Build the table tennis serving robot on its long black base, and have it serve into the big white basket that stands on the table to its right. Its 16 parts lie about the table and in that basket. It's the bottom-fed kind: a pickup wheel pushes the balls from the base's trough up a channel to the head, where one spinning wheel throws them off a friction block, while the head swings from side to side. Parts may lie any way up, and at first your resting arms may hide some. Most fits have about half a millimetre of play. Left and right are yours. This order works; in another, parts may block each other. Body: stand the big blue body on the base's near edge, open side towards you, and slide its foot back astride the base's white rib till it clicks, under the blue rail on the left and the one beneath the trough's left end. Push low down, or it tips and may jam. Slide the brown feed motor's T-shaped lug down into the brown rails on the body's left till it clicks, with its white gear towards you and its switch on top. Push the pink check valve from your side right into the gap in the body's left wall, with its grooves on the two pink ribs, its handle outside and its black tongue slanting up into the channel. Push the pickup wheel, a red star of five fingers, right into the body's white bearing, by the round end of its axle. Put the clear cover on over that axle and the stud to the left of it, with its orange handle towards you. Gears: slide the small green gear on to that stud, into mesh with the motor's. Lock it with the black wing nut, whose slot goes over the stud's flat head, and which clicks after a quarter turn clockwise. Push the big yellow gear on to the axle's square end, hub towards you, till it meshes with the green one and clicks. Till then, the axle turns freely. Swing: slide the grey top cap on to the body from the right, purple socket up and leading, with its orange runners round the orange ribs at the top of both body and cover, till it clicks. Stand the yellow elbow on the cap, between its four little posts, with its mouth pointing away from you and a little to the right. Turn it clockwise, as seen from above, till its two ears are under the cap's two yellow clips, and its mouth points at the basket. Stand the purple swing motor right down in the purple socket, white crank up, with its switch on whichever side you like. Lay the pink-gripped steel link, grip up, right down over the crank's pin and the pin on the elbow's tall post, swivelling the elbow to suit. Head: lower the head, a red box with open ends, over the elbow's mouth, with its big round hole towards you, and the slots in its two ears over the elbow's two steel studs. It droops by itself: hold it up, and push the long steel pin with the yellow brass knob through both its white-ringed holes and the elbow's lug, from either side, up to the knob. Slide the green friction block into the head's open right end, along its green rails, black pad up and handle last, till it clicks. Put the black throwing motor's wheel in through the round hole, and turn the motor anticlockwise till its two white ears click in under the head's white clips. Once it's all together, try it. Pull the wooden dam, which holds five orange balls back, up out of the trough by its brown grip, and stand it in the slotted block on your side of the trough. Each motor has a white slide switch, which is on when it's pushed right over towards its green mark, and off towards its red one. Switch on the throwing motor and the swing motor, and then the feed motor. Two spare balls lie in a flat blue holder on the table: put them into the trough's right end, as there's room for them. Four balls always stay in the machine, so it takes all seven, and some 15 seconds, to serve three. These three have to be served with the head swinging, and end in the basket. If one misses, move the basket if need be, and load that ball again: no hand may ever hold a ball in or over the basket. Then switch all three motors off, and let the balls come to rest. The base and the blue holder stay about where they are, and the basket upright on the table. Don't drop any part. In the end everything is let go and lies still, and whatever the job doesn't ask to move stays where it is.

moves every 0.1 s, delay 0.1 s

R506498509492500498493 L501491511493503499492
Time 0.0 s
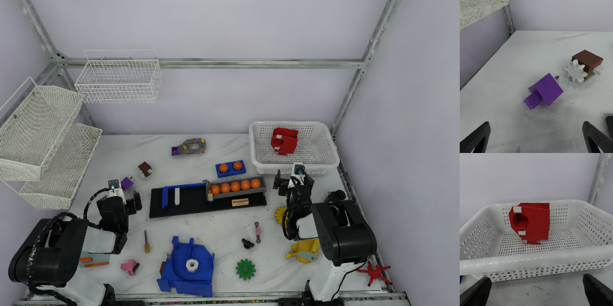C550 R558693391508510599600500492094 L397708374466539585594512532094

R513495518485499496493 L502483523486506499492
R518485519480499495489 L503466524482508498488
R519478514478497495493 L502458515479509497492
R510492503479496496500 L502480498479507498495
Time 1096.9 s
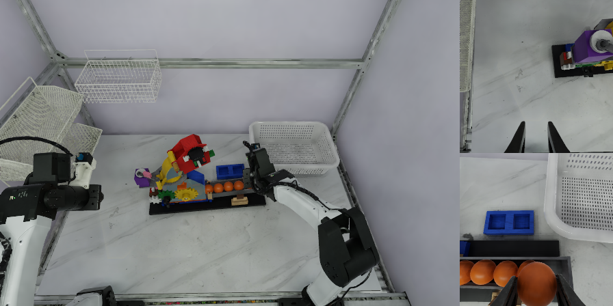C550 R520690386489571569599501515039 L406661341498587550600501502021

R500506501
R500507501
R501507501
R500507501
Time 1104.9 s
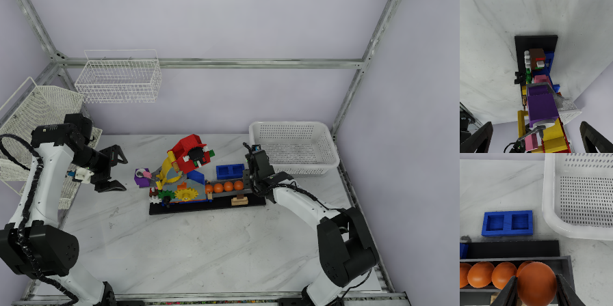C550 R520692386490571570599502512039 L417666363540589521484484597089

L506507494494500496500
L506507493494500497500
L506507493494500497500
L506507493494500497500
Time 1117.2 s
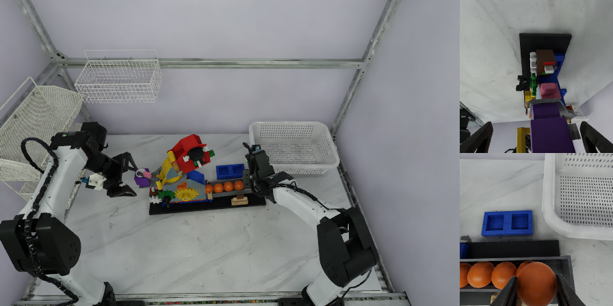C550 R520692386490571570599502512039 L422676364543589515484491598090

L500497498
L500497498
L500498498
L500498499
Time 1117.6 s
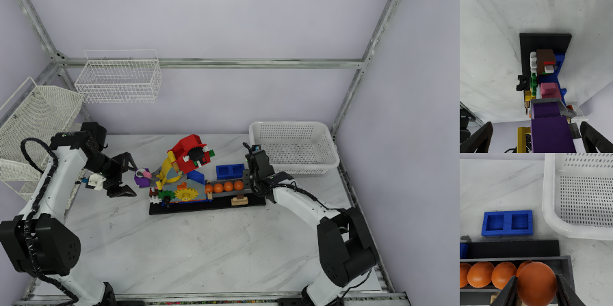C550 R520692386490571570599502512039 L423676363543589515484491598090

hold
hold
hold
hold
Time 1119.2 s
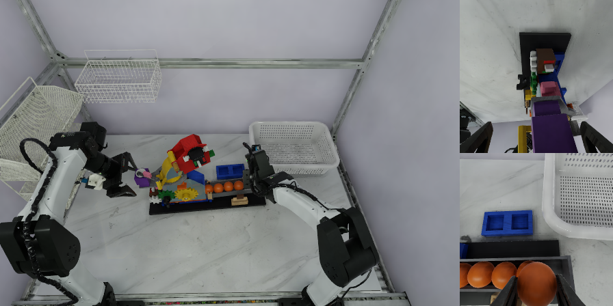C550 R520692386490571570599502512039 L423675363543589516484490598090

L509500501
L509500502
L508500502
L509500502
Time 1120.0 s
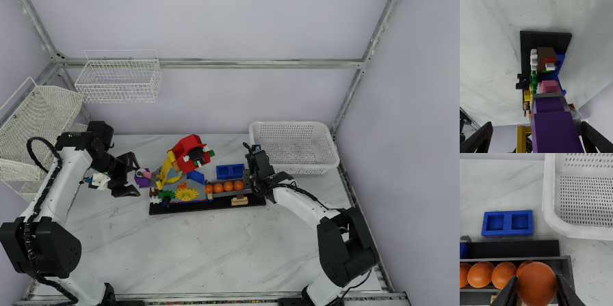C550 R520692386490571570599502512039 L425675363539591516481490598090

L520500503502503495500
L518500503501504495500
L515499502501504495500
L511499502500503495500
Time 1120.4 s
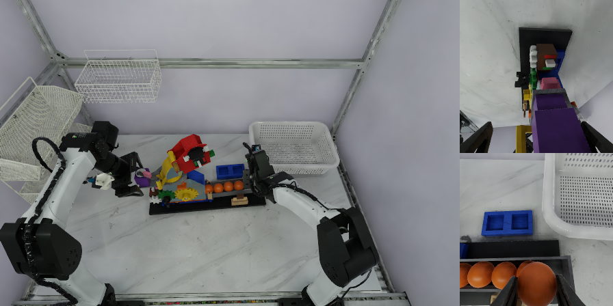C550 R520692386490571570599502512039 L428675364538591517482489598090

L507499501500503495500
L505499501500503495500
L502500501500503495500
L499499500500503495500
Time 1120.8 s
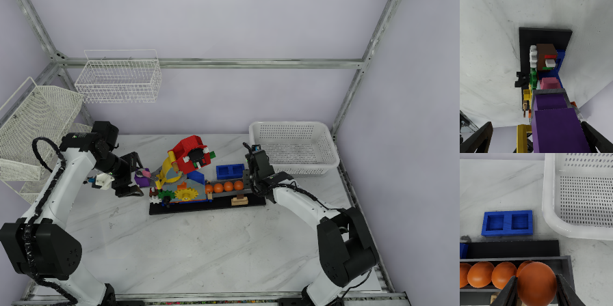C550 R520692386490571570599502512039 L428675364538591517482489598090

L498500500500504495500
L499500499500503496500
L499501499500503497500
L500501499499502497500
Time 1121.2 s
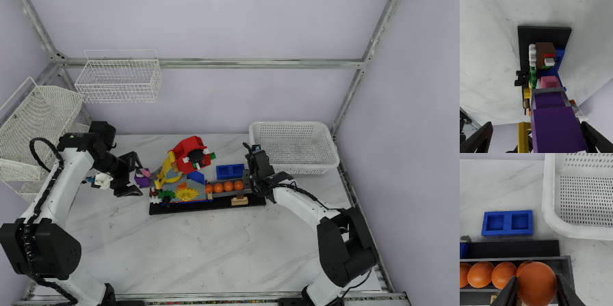C550 R520692386490571570599502512039 L427675364541590518483488598090

hold
hold
hold
hold
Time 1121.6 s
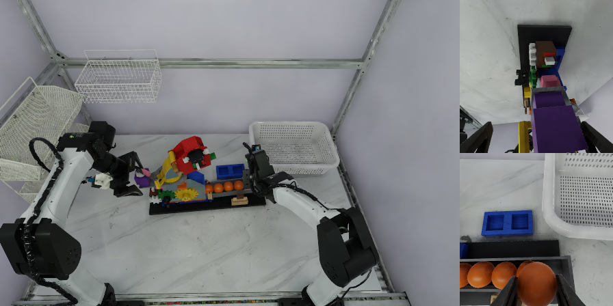C550 R520692386490571570599502512039 L427675364541589518484488598090

L500502500
L500502500
L501502501
L500502501
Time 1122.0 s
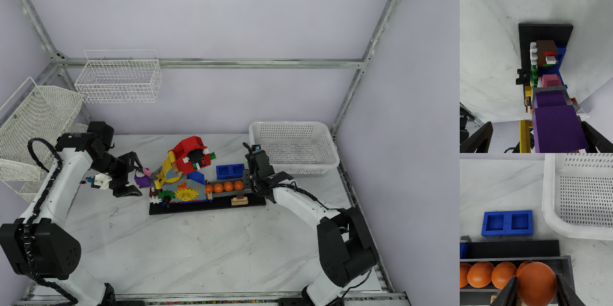C550 R520692386490571570599502512039 L427675363543589517484489598090

L500503501
L500503501
L500503501
L500503501
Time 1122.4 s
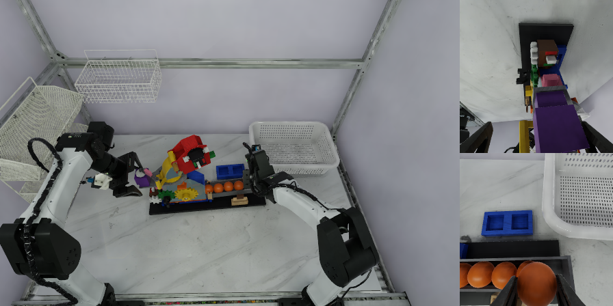C550 R520692386490571570599502512039 L428675363543589517485489598090

L500503501
L500503501
L500502501
L500502501
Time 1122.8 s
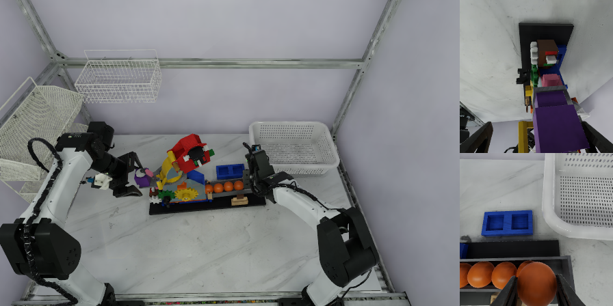C550 R520692386490571570599502512039 L428675363543589517485489598090

L500502501
L500502501
L500502501
hold
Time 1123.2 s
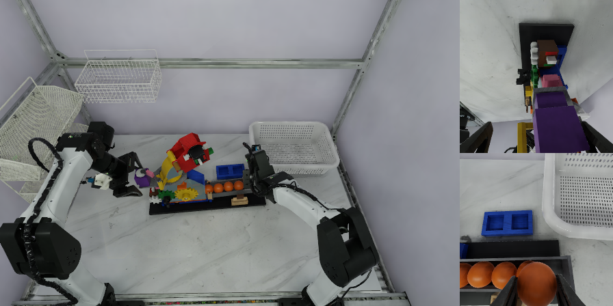C550 R520692386490571570599502512039 L428675363543589516485489598090

hold
hold
hold
hold
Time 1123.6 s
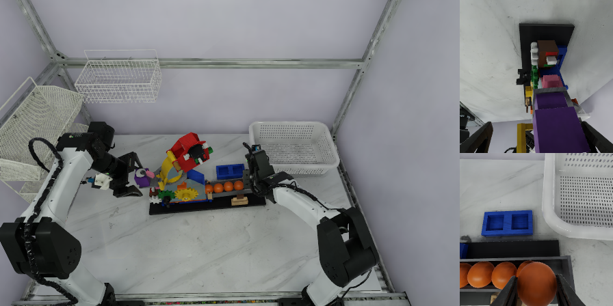C550 R520692386490571570599502512039 L428675363543589516485490598090

hold
hold
hold
hold
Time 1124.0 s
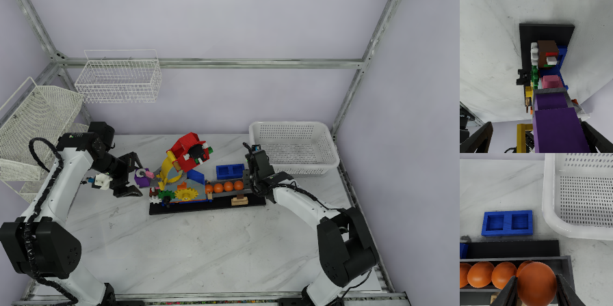C550 R520692386490571570599502512039 L428675363543589516485490598090

hold
hold
hold
hold
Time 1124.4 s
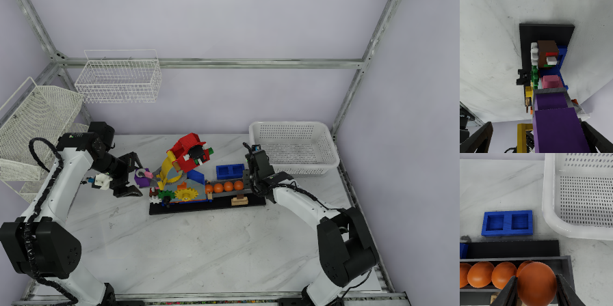C550 R520692386490571570599502512039 L428675363543589516485490598090

hold
hold
hold
hold
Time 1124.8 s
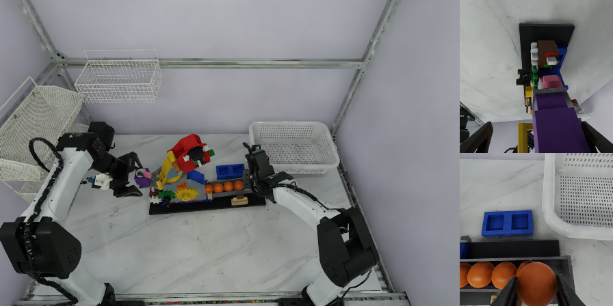C550 R520692386490571570599502512039 L428675363543589516485490598090

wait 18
L495499501
L491499502
L488491500
L488482497
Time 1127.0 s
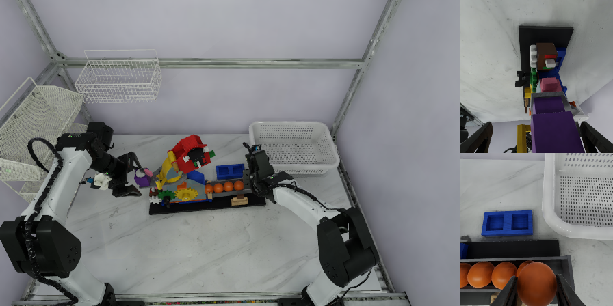C550 R520692386490571570599502512039 L425676364543589516483491598090

L490473494
L490470492
L494480491
L497489491
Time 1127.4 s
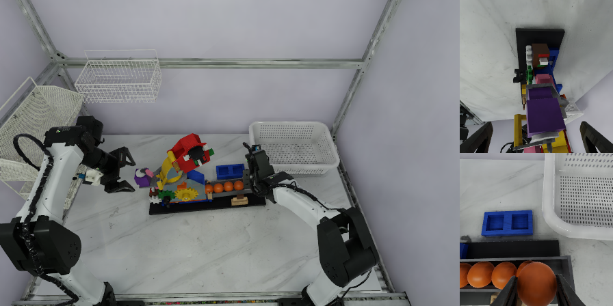C550 R520692386490571570599502512039 L422668364543588519483488598090

L501496492
L501497495
L501496497
L500495498
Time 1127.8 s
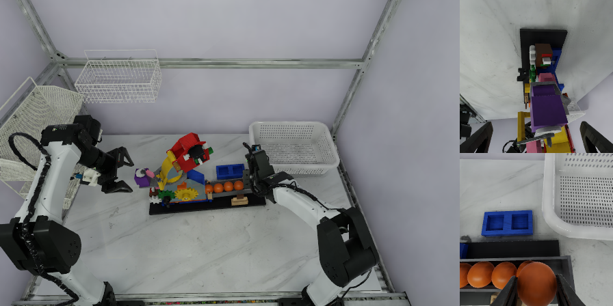C550 R520692386490571570599502512039 L422668363543589516483490598090

L500495498
L500495498
L500495498
L500495499
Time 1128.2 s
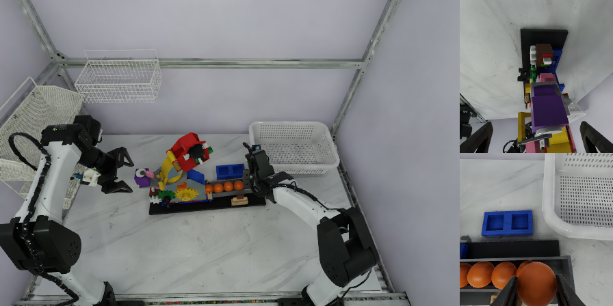C550 R520692386490571570599502512039 L422669363543589516484490598090

L500496499
L500496499
L500496499
L500496499
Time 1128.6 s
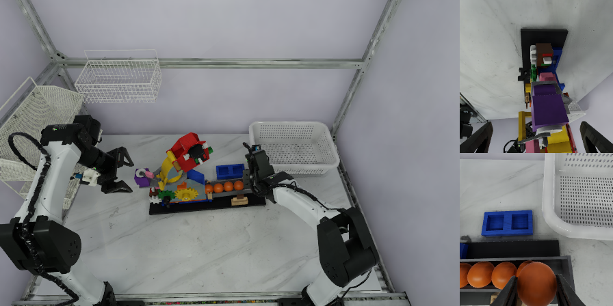C550 R520692386490571570599502512039 L422668362543589516484490598090

L500496499
L500496499
L500496500
L500497500
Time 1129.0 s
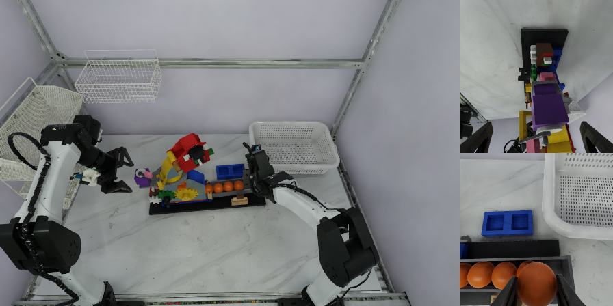C550 R520692386490571570599502512039 L422668362543589516484490598090

hold
hold
hold
hold
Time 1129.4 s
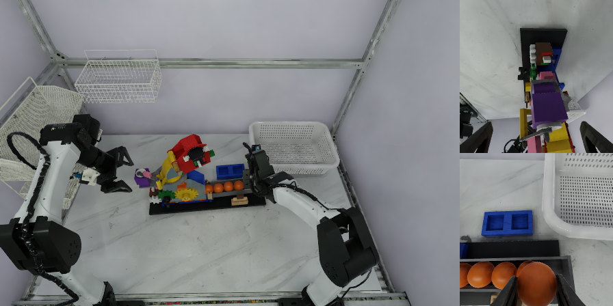C550 R520692386490571570599502512039 L422667362543589516484490598090

hold
hold
hold
hold
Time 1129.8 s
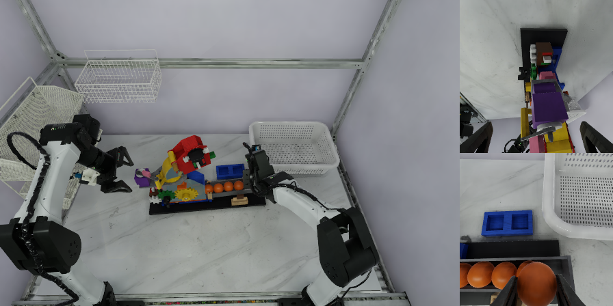C550 R520692386490571570599502512039 L422667362543589516485490598090

hold
hold
hold
hold
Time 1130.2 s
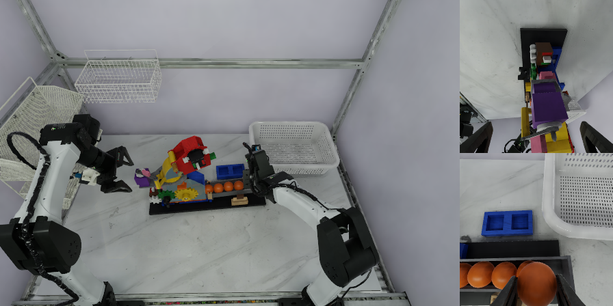C550 R520692386490571570599502512039 L422667362543589516485490598090

hold
hold
hold
hold
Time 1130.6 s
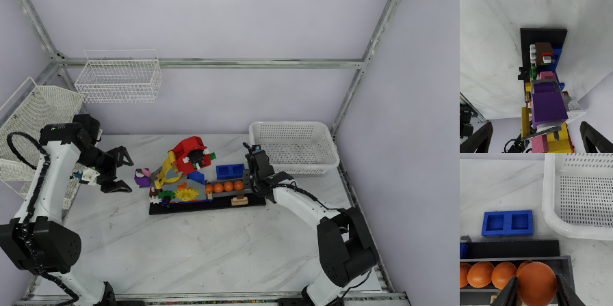C550 R520692386490571570599502512039 L422667362543589516484490598090

hold
hold
hold
hold
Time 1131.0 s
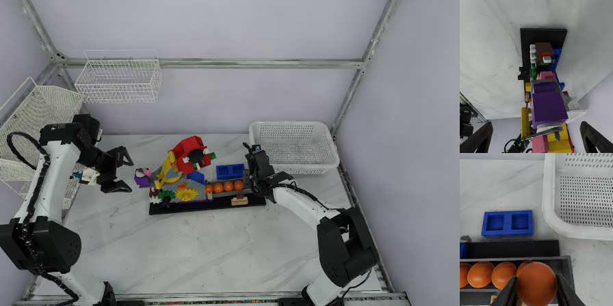C550 R520692386490571570599502512039 L422667362543589516484490598090

hold
hold
hold
hold
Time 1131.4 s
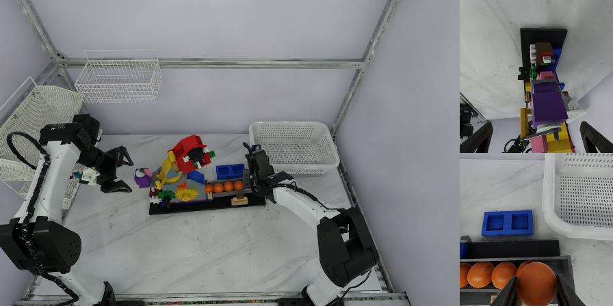C550 R520692386490571570599502512039 L422667362543589516484490598090

hold
hold
hold
hold
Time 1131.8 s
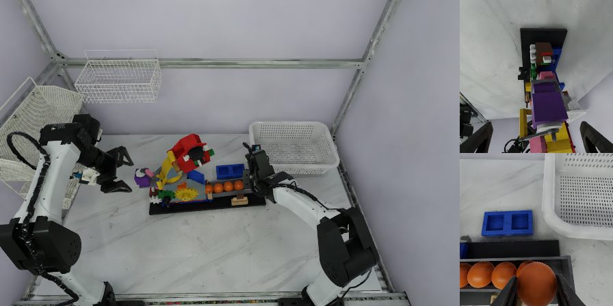C550 R520692386490571570599502512039 L422667362543589516484490598090

hold
hold
hold
hold
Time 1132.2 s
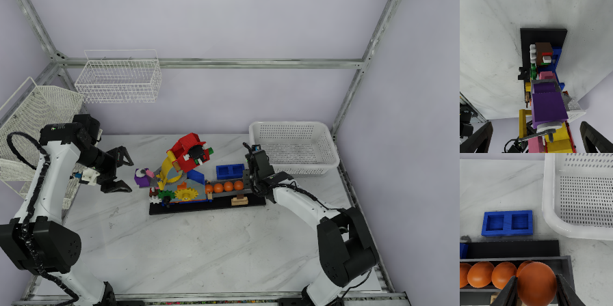C550 R520692386490571570599502512039 L422667362543589516484490598090

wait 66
L495506508500498500487
L490512517500497500487
L485519525500496499479
L484522529501496499486
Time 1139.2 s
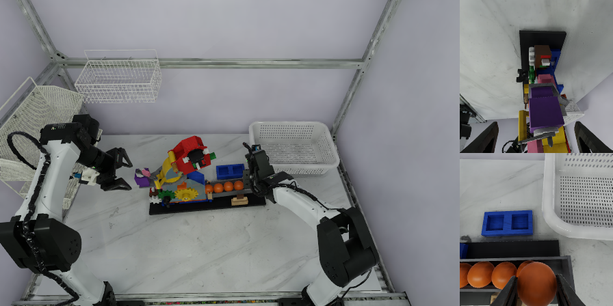C550 R520692386490571570599502512039 L419671365543589516482492598071

L486523529501497497479
L489523527502499496486
L497527522501502491479
L504530518501504488485
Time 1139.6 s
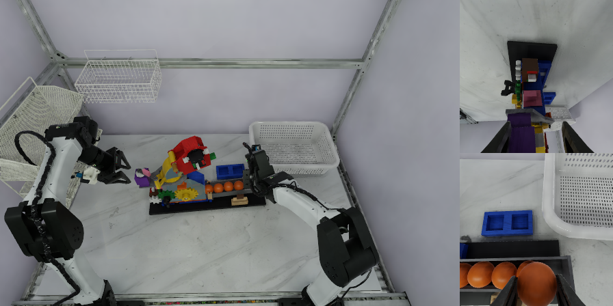C550 R520692386490571570599502512039 L415677372545588516478493597048

L512531510500507484484
L517530505500508482491
L518525503501508482495
L518521501501507482500
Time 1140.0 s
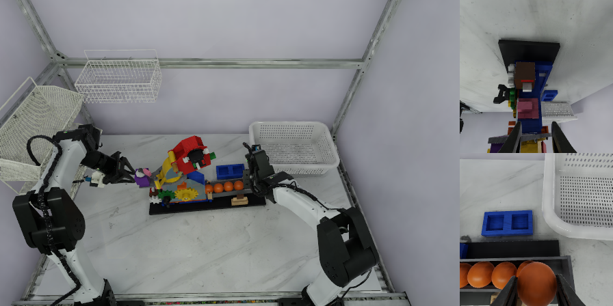C550 R520692386490571570599502512039 L417688375559580512482498598029

L517518500502506483500
L517518498501506482500
L516517497501505482500
L515515498501504483500
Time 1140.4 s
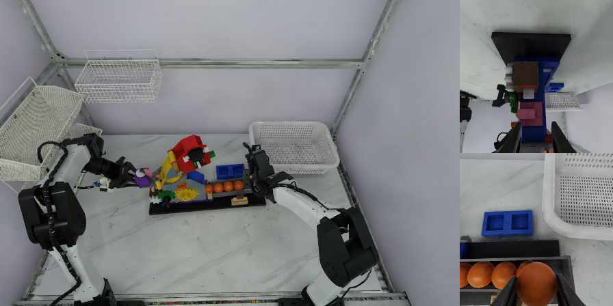C550 R520692386490571570599502512039 L421693375570571510487499599029

L513513497501503485500
L511507498501502489500
L509506497501502490500
L509507496501501490500
